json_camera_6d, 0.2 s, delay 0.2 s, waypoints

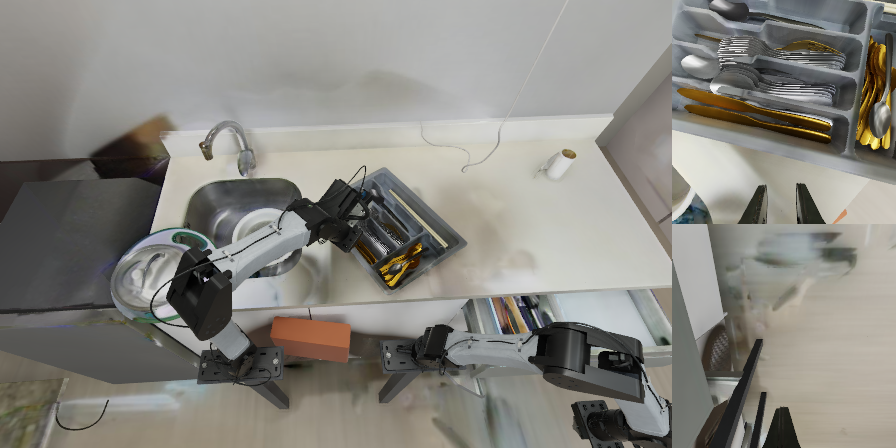R 587 494 845, 2 53 85, 5 85 -53, 0. L 36 28 905, 35 16 92, 74 56 -37, 20. Camera 1122, 0 -55 -84
{"right": {"position": [0.587, 0.494, 0.845], "rotation": [0.998, -0.054, 0.008, 0.050, 0.846, -0.530], "gripper": 0.000}, "left": {"position": [0.036, 0.028, 0.905], "rotation": [0.579, -0.811, -0.082, 0.737, 0.564, -0.373], "gripper": 0.020}}

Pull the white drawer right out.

{"right": {"position": [0.580, 0.500, 0.854], "rotation": [0.998, -0.033, 0.047, 0.053, 0.840, -0.541], "gripper": 0.000}, "left": {"position": [-0.039, 0.022, 0.899], "rotation": [0.520, -0.853, -0.041, 0.796, 0.502, -0.337], "gripper": 0.021}}
